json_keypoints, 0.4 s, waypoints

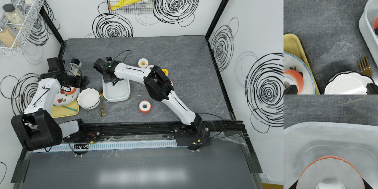R 354 141 46, 49 12 -86, 20 -98 -2, 70. L 281 315 126, 51 -15 -84, -26 -97 1, 89. Camera -191 -21 841, 46 -2 -89, -4 -100 0
{"right": {"points": [294.5, 126.8, 149.7, 344.8, 185.6, 47.4, 363.0, 97.0, 45.4]}, "left": {"points": [219.3, 332.4, 226.9, 267.0, 261.9, 126.3, 294.9, 367.3, 124.8]}}

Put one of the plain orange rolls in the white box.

{"right": {"points": [294.8, 125.3, 145.3, 353.2, 158.7, 42.9, 361.8, 109.8, 43.9]}, "left": {"points": [219.3, 332.4, 227.1, 267.0, 261.5, 126.5, 295.1, 367.7, 125.0]}}
